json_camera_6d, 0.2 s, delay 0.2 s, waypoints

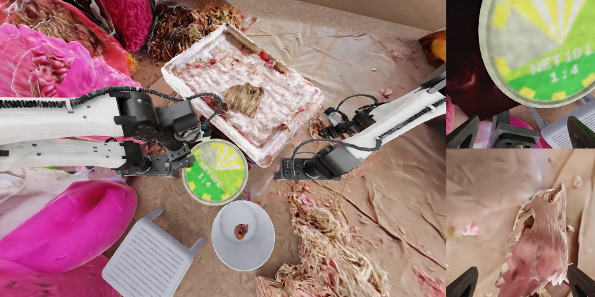R 574 -105 796, -2 -5 100, 85 -52 -1, 94. L -131 17 512, 15 40 91, 43 80 -42, 94. Camera 896, -2 -27 -96
{"right": {"position": [0.574, -0.105, 0.796], "rotation": [-0.522, -0.851, -0.056, 0.853, -0.522, -0.009], "gripper": 0.094}, "left": {"position": [-0.131, 0.017, 0.512], "rotation": [0.892, -0.450, 0.048, 0.427, 0.800, -0.422], "gripper": 0.094}}

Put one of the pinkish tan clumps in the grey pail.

{"right": {"position": [0.594, -0.119, 0.820], "rotation": [-0.520, -0.853, -0.045, 0.854, -0.517, -0.060], "gripper": 0.094}, "left": {"position": [-0.131, 0.017, 0.512], "rotation": [0.891, -0.451, 0.045, 0.426, 0.799, -0.425], "gripper": 0.094}}
